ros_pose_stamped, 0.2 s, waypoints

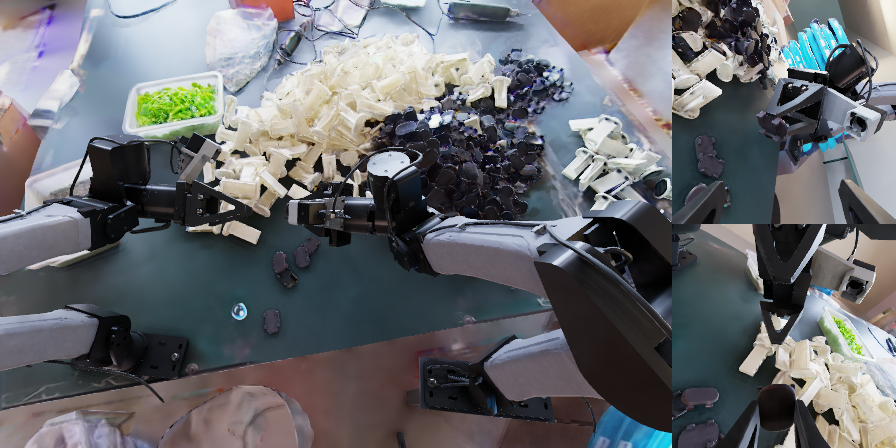R 237 21 145, 16 95 -27, 84 1 54, 27. L 223 112 167, 8 -98 -18, -47 -19 86, 82. Camera -50 -91 632, 48 8 -87, 9 -99 -4
right_pose: {position: {x: 0.2372, y: 0.0209, z: 0.1452}, orientation: {x: -0.432, y: -0.669, z: -0.555, w: 0.241}}
right_gripper: {position: 0.0271}
left_pose: {position: {x: 0.2226, y: 0.1116, z: 0.1671}, orientation: {x: 0.750, y: -0.160, z: 0.185, w: 0.614}}
left_gripper: {position: 0.0817}

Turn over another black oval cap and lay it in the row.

right_pose: {position: {x: 0.2314, y: 0.0175, z: 0.1751}, orientation: {x: -0.330, y: -0.638, z: -0.621, w: 0.313}}
right_gripper: {position: 0.0170}
left_pose: {position: {x: 0.2370, y: 0.0858, z: 0.1832}, orientation: {x: 0.672, y: -0.220, z: 0.228, w: 0.669}}
left_gripper: {position: 0.0825}
